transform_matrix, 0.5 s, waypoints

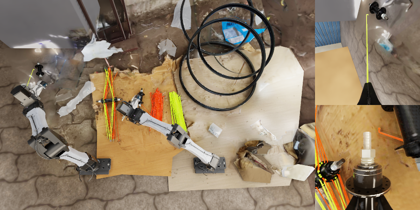R 358 161 46, 52 29 -81, -34 -80 -50, 26. L 409 739 211, 56 67 -48, -36 -32 -88, 2. Camera 7 -10 1170, 31 -2 -95, -1 -100 2
right matrix: 0.789 -0.335 0.515 0.358 -0.527 -0.801 0.285 0.161 0.317 -0.496 -0.808 0.046; gripper: 0.026
left matrix: 0.745 -0.361 0.561 0.409 -0.665 -0.321 0.675 0.739 -0.063 -0.875 -0.479 0.211; gripper: 0.002

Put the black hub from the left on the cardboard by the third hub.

right matrix: 0.797 -0.329 0.507 0.361 -0.527 -0.789 0.316 0.168 0.296 -0.519 -0.802 0.015; gripper: 0.000
left matrix: 0.736 -0.363 0.571 0.428 -0.674 -0.314 0.669 0.746 -0.063 -0.877 -0.476 0.169; gripper: 0.000
